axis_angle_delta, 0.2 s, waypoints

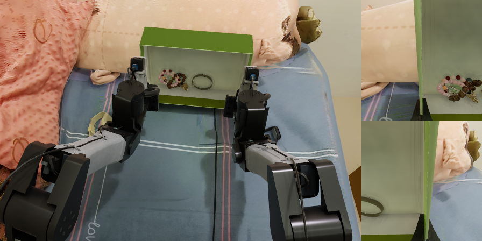R 590 -159 95, 95 -3 -30, -3 -100 -1, 2. L 589 112 109, 95 -2 -30, -3 -100 0, 2. Camera 55 -28 794, 52 4 -86, 7 -100 0

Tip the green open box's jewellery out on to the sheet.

right position: 0.9 -0.2 2.7; rotation: -0.02 -0.99 0.11 10.4; gripper: 0.0
left position: 1.1 0.1 0.8; rotation: 0.01 -0.99 0.14 9.7; gripper: 0.0
